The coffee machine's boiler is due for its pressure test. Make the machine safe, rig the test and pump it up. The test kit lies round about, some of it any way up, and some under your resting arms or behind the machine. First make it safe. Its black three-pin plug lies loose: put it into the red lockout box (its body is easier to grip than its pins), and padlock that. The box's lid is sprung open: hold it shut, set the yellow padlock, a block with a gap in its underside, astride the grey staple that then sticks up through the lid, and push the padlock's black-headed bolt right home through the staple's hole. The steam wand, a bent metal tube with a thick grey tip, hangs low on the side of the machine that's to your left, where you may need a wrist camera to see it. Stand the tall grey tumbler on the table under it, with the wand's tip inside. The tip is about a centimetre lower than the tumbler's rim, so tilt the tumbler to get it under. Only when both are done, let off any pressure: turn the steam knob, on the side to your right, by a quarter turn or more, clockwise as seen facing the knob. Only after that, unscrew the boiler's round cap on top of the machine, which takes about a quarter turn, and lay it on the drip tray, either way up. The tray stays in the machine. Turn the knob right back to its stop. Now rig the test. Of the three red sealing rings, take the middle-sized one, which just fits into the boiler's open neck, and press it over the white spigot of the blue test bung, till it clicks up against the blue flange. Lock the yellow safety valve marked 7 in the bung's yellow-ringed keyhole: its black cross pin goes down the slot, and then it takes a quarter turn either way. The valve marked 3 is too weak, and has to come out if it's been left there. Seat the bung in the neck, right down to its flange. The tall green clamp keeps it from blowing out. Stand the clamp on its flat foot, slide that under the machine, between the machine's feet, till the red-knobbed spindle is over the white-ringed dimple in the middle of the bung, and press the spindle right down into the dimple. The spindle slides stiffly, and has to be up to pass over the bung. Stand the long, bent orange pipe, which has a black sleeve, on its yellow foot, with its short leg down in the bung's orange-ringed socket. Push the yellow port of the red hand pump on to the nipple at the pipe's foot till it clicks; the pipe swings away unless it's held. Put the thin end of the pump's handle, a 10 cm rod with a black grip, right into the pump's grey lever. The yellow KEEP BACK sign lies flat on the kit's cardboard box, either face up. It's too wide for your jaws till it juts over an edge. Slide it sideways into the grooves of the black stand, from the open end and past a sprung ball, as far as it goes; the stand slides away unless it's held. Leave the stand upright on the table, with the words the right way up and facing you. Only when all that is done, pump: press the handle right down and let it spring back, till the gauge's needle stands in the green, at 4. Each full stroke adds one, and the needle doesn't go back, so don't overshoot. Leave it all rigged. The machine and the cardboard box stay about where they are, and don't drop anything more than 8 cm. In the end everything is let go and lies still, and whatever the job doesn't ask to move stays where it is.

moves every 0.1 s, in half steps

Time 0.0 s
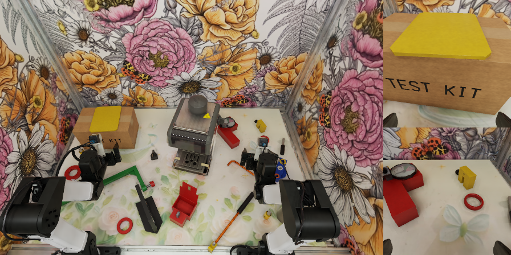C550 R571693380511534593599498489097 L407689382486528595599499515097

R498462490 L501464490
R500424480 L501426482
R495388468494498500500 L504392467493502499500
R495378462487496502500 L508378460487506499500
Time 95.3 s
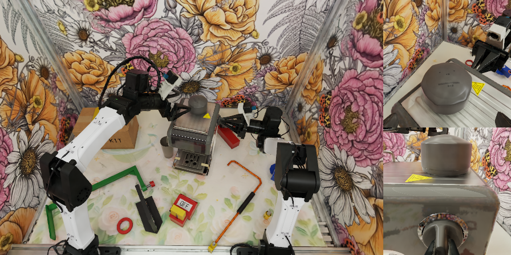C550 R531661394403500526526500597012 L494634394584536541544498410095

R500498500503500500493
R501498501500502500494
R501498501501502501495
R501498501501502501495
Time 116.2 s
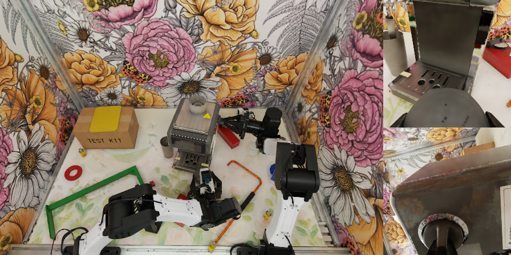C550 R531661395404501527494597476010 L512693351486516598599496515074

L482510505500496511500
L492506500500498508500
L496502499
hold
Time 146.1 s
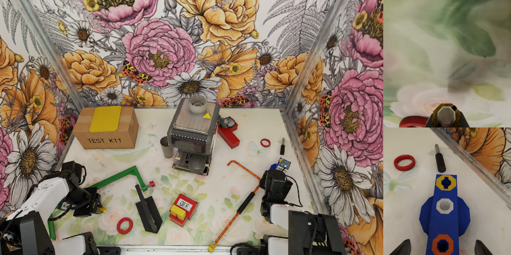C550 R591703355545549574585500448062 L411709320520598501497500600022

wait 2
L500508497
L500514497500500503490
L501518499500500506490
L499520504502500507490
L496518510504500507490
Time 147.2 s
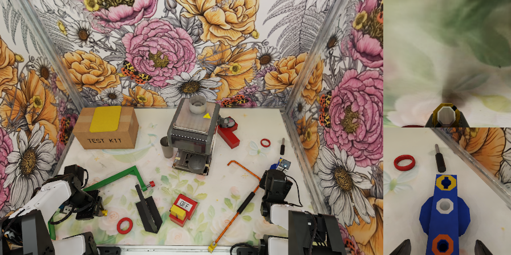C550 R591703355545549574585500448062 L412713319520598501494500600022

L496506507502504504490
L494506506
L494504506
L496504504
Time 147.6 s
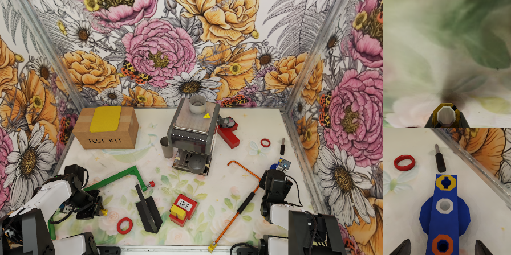C550 R591703355545549574585500448062 L412713319520598501494500600022

L497502503
L497502503
L497502503
L497502503
L497502503
L497502503
L497502503
L497502503
L497502503
L497502503502502504522
L497502503500502503522
L497502503501500501519
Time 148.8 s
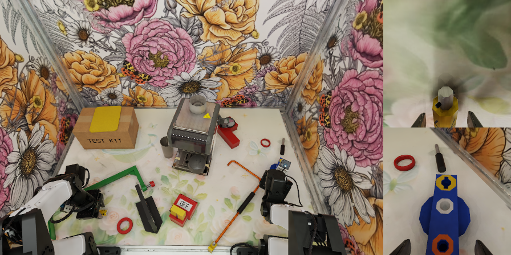C550 R591703355545549574585500448062 L412714319518598501496500600042

hold
hold
hold
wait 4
L496468499
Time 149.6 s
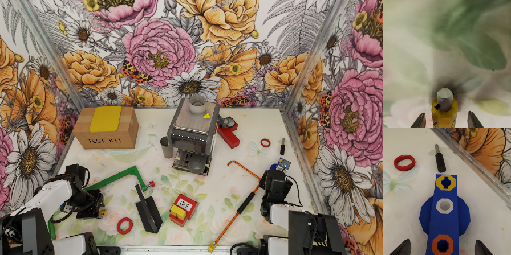C550 R591703355545549574585500448062 L412714319518598501496500600042

L489438497
L486416503500502500500
L486408506503506500500
L500430511503520497540
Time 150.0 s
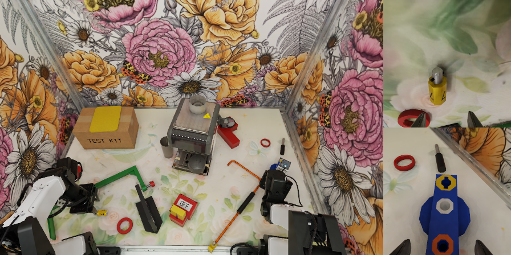C550 R591703355545549574585500448062 L409703322517598504496497600051

L510452515504530496540
L525472529508542494527
L533482543513550493507
L546494544517550491500
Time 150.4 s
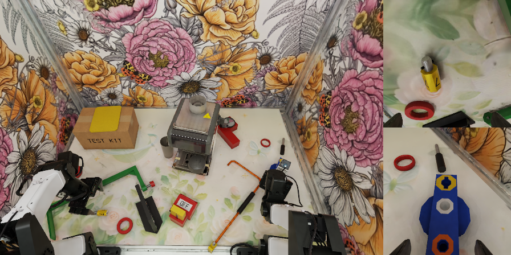C550 R591703355545549574585500448062 L412700325520598502515495599087

L553500546520546491500
L563510524518540493500
L571520504513536493500
L567522470501528496500
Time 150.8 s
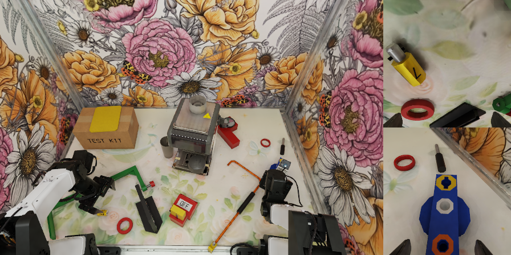C550 R591703355545549574585500448062 L421703326523597501536490593088

L558514454497522497500
L548506450494516500500
L536504460494510500500
L527504460490506502500
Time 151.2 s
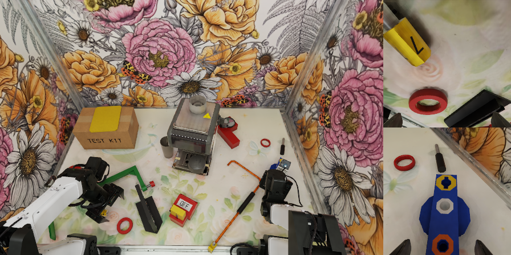C550 R591703355545549574585500448062 L428705319523597497547492588088

L522502460490504502500
L519502460490504502500
L516500463492502503500
L514500469492500503500
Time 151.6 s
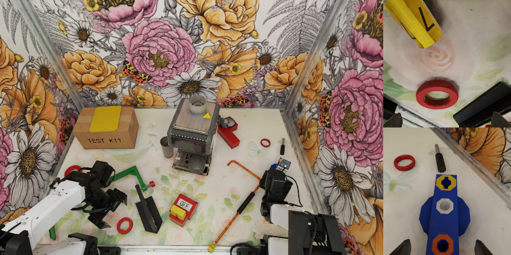C550 R591703355545549574585500448062 L431705314522597493550495587088

L511500474493500502500
L509500476493500502500
L508500477493502502500
L509500476493502502500
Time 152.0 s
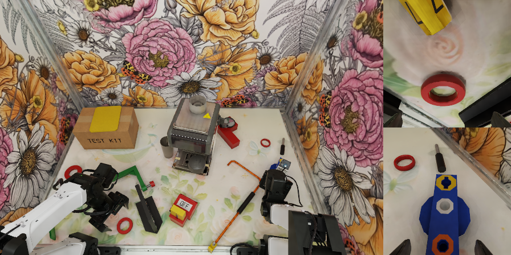C550 R591703355545549574585500448062 L433706311521597490551498586088

L507500479493502502500
L505498483
L503498489
L503498491
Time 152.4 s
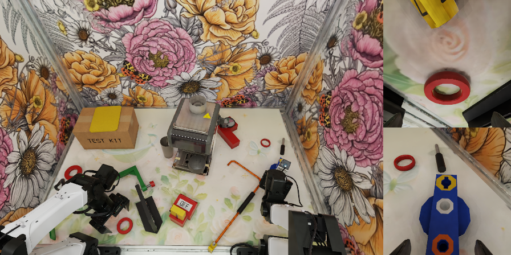C550 R591703355545549574585500448062 L433706310520597488552500585088

L503498491
L503498491
L501498493
L501498496
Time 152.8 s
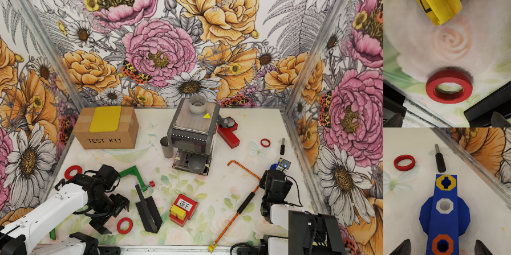C550 R591703355545549574585500448062 L434706309520597487552501585088

hold
hold
hold
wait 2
R509508514 L508514500506502506500
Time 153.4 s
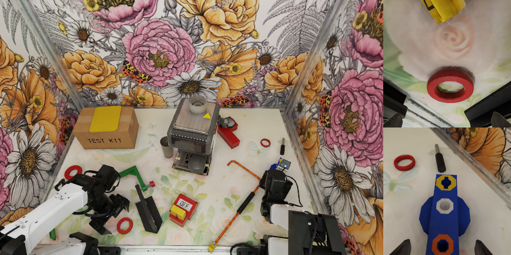C550 R591703355545549574585500448062 L434706308520597487552501585088

R516516527 L513528501510504513500
R516516532 L513532504512504514500
R514500541506498497500 L506532514513498510500
R512484545513498495500 L502530521511494505500
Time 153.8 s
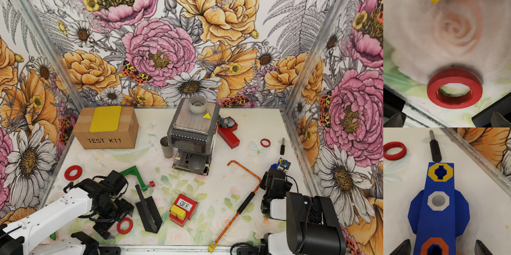C550 R593709357545554571585499447062 L436710306515598487555502583088

R512484542513498495500 L502530518510496504500
R512488537510498496500 L502526518507498504500
R511488532508498497500 L503524517509498503500
R511488532508498497500 L503522517509498503500
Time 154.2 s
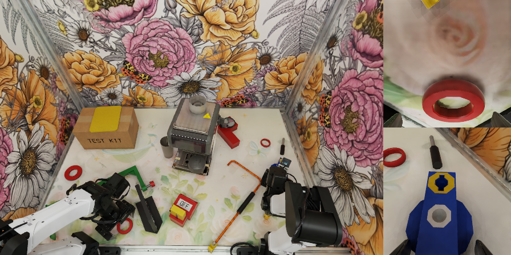C550 R595709360546552572585499447062 L437713306515598488555502584088

R508488527507498498500 L502518516509498503500
R506492525506498497500 L502516516506500503500
R505492524506498497500 L500516514506498503500
R505494521 L499514513
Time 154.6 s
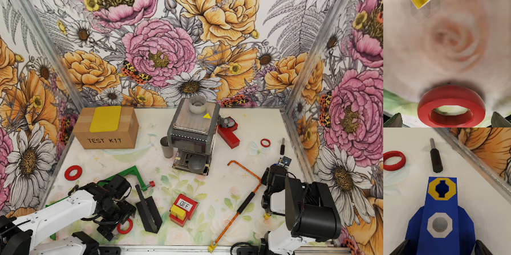C550 R596710362546552572585500447062 L437715306515598489554501584088

R505492518 L497510511506500503500
R503490517 L499506513506500503500
R503490517 L497504511
R502490516 L497504511
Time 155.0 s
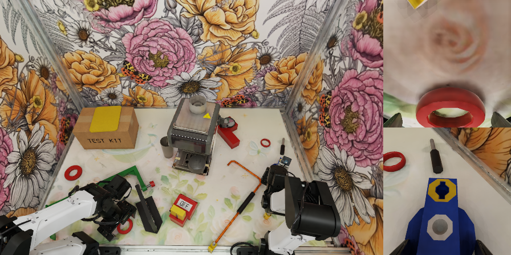C550 R596710362546551573585500447062 L437716306515598490554501584088

R503492514 L497504511
R502492513 L497504509
R502496507 L499502507
R500498503 L499502504
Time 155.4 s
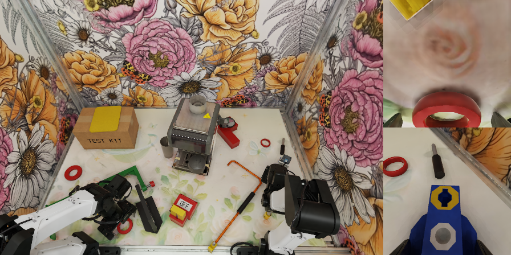C550 R596709364546549574585500447062 L437716308514599491554500584088

hold
hold
R500500500500500500460 L500500497500500500460
R500500500500500500460 L500500497500500500460
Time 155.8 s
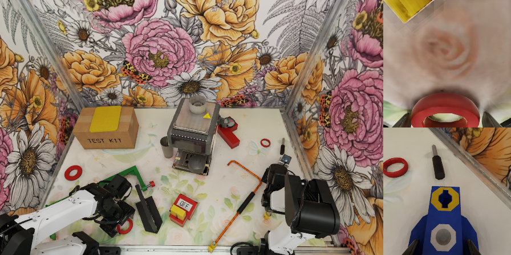C550 R596708364546549574585500447045 L437716308513599492554500584070

R500500500500500500460 L500500497500500500460
R500502500499500501469 L500500500500500500460
R500500500500500500469 L500500500499500499460
R500500500500500500469 L500500500500500500460
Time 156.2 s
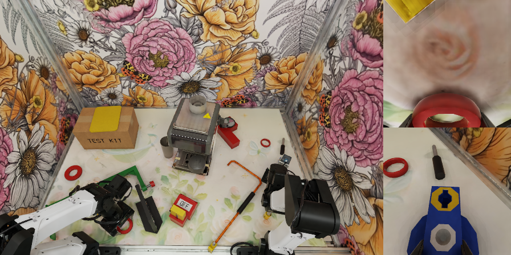C550 R596708364546549574585500448032 L437716308513599492554500584060

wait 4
R500468500 L500468500
R500436500 L500436500
R497406497499500501490 L500410500
R496388499 L501398501
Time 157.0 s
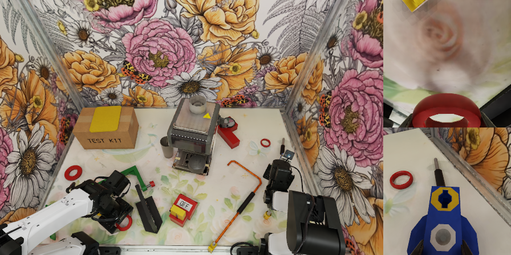C550 R596697365546547576585501448032 L438708309515599495554497584060

R480416489487500505490 L493416493499506504490
R464450477475500509490 L488432489497512509490
R444480466463502512490 L484446493502522513490
R434488459462504514490 L484452502507528515490
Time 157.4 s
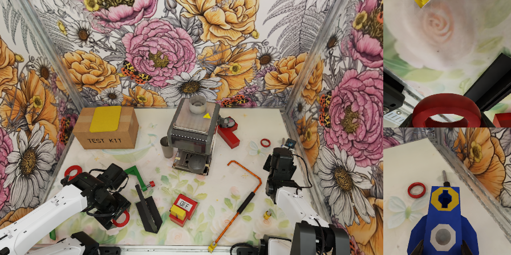C550 R590686365542553573587500450032 L437698310512599495558497581060

R430486455461506515490 L483456509513532515490
R431482450462510514490 L483458512514534517490
R432478446462512516490 L483458514516534515490
R432478443462512516490 L486456517516534515490
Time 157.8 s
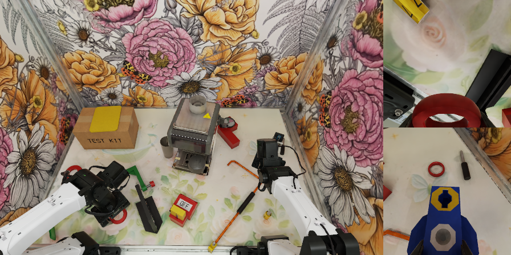C550 R576681362535568565588500453032 L436693311504600500570497571060

R462490450468514511490 L489466514514526511490
R462494447468514511490 L490468513514526511490
R455490443465512513490 L488466513514526511490
R458486454473510510490 L490466513513522510490
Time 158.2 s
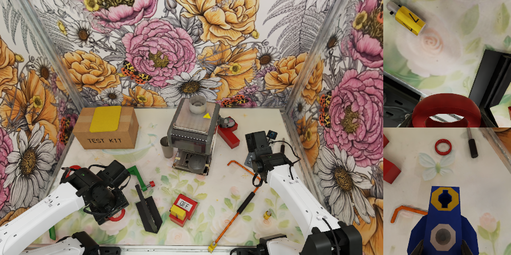C550 R567678358530579553587499451032 L435690312500600505579498562060

R452478454473510516490 L492464517514522508490
R447480446469510520490 L492464517516526510490
R452484451472508518490 L492468514513522510490
R445480447471508522490 L492464517514524508490
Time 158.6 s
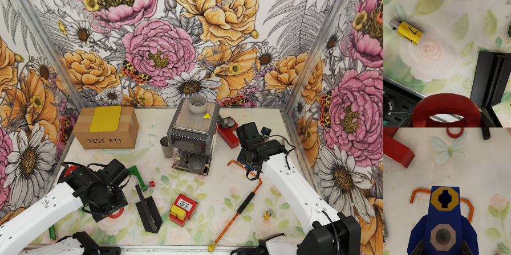C550 R559674355523587544587503450032 L434687314496599509584498553060

R442480439468510525490 L492462517516524510490
R448482444471508522490 L493464516514522508490
R442478442469508526490 L496462516517524508490
R441478438467508529490 L495460517517526508490
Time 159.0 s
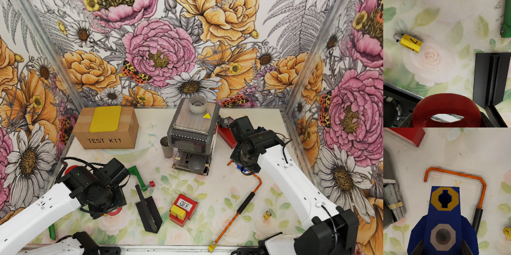C550 R549670351511593534585509448032 L433684315494599515590499544060

R454482444471508522490 L496464516516522507490
R448480442469508523490 L496462516517524508490
R442478436467508526490 L499460516519528510490
R431470434464508532490 L500454514520530508490
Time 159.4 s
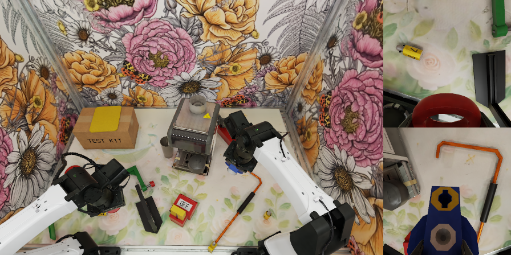C550 R539666346498597524582515445032 L433680316493597521594500533060

R425466431462508533490 L500450517523532508490
R425466428461508535490 L502448516523532508490
R424466427458506535490 L503450517523532508490
R424464427458506535490 L505450515524532507490
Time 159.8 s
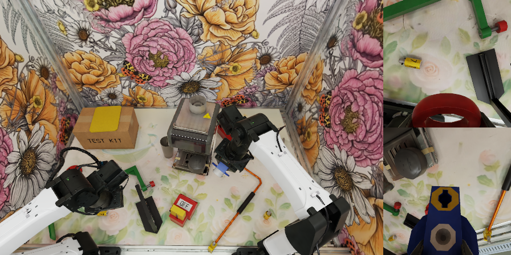C550 R528660342482598513578522442032 L434675317494595529598500520060

R422462425458506535490 L506450514524532507490
R445474436465506525490 L505458513520524505490
R444474437464506526490 L507458513518522504490
R439470439462506528490 L507458513520522502490
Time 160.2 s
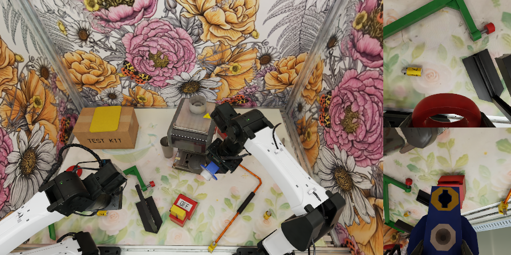C550 R517655336465594500573527437032 L435671317496593537600502505060

R444472446467504523490 L509460511518520501490
R435468446465504528490 L510454510521522501490
R430468446461504529490 L513452510521524501490
R444474452467502523490 L512458511520520500490
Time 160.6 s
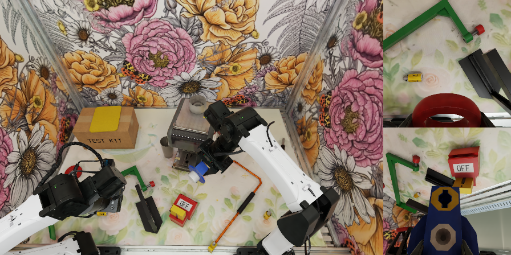C550 R507651332453588490568529432032 L437667317499590543600504494060

R437472456465500525490 L512456511521522498490
R428470459465500528490 L516452510523524500490
R413468464464500532490 L523444508525530497490
R407468467462498533490 L526440508525530497490
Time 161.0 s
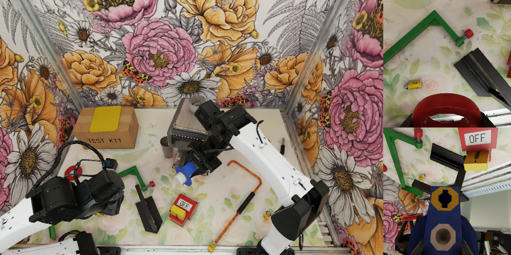C550 R496649329443579479565528429032 L439663316505587549598505481060

R405468472461496535490 L524442507527530495490
R401466479461496535490 L527442507527530495490
R426470479468496528490 L520452508521522495490
R425470480468496528490 L523450508523520494490
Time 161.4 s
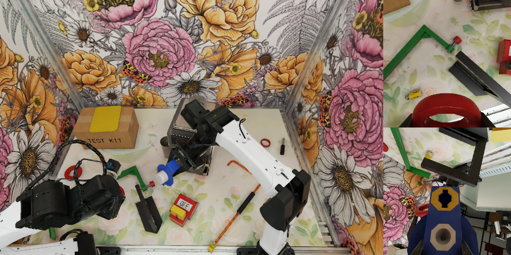C550 R483648329433568468562526426032 L442658315513583554594507467060

R420466479467494529490 L526448508524522492490
R429466479469494526490 L526450508521520492490
R451472478476494519490 L528442508524524490490
R478476476482496513490 L537434505528530488490
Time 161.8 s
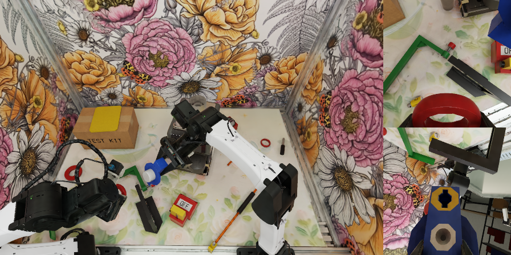C550 R474647329428558462560525424032 L445655314519580557589510456060

R491474478487496510490 L545424502532538487490
R495478476489496509490 L550420500534540485490
R498480476489496506490 L548420505534538485490
R498482476490496504490 L548422505532538487490
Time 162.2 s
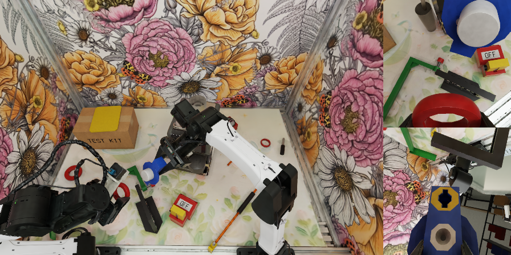C550 R473645329427556461560525424032 L450648312534573560579513440060

R500484477492496503490 L547428506529534487490
R501488482493498502490 L545430505528532485490
R504490487 L543434505525530485490
R504492493 L543436505524528484490
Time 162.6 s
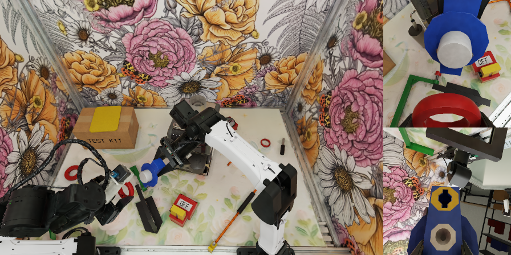C550 R472644327427553458560523424032 L455643312543567561569520430060

R504494496 L540440505519524483490
R504494496 L540446505517520483490
R503494497 L535452506514516483490
R503494500 L533456509511512483490
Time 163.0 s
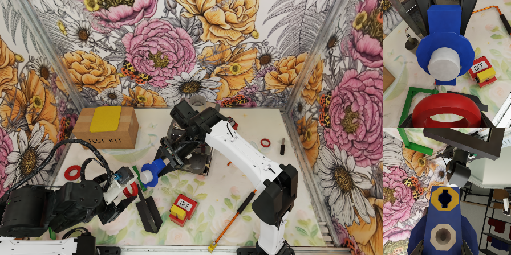C550 R473644326427553458560522423032 L458640312549563560562523425060

R503498500 L530464512508508483490
L529470514507506484490
L530476515505504486490
L531482516504504487490
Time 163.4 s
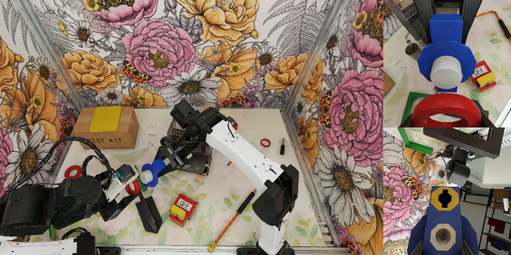C550 R473643326427553458560523423032 L460639314551562560561523424060

L531486516504504487490
L529482514504504487490
L524478509504504487490
L521474507504504487490
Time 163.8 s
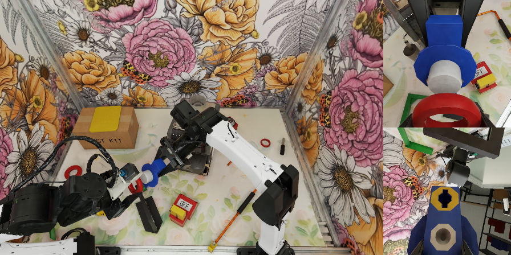C550 R473643326427553458560523423032 L461641315551562559561523424060

L519474507504502487490
L517474505505502489490
L517474505507502487490
L514476505505502489490
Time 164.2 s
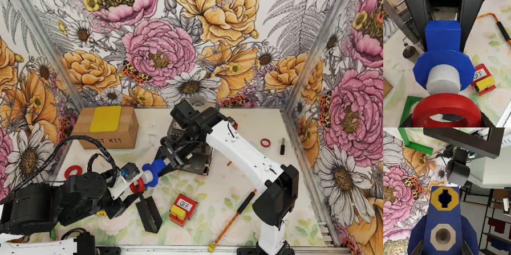C550 R473643326427553458560523423032 L462640315553561560561522424060

L511480505504500490490
L506486503503500494490
L503490500
L500494500
